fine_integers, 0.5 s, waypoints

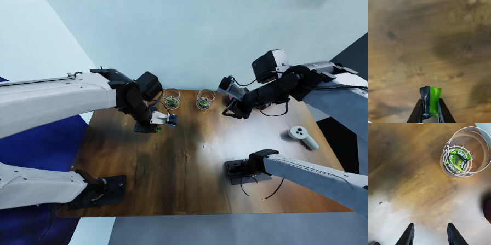R 227 -224 142, 26 33 -91, 77 -64 -1, 43. L 198 84 75, -8 -18 -98, -98 21 4, 21. Camera 6 7 520, 42 -11 -90, -12 -99 6
22675,-22438,14209,-26215,-12265,-5694,4273,19805,8431,7462,18614,-23025,1350,2055

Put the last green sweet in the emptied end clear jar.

22593,-22451,14175,-26207,-12412,-5639,4253,32577,16276,13093,26584,-14275,2800,407
